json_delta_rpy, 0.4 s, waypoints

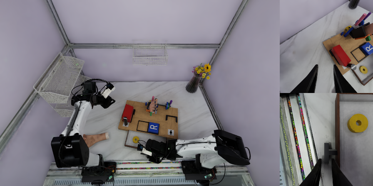R 73 4 26, 11 44 -89, 98 -22 1, 22. L 370 243 218, 52 -49 -70, -68 -74 1, 38. Camera -119 71 883, 63 -2 -77, -2 -100 1

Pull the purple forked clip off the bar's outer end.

{"right": {"position": {"x": 18.6, "y": -49.5, "z": 44.1}, "rotation": {"roll": 0.2, "pitch": 0.1, "yaw": 0.1}}, "left": {"position": {"x": -0.1, "y": -0.4, "z": 0.2}, "rotation": {"roll": -0.1, "pitch": 0.2, "yaw": -0.1}, "grip": 0.39}}
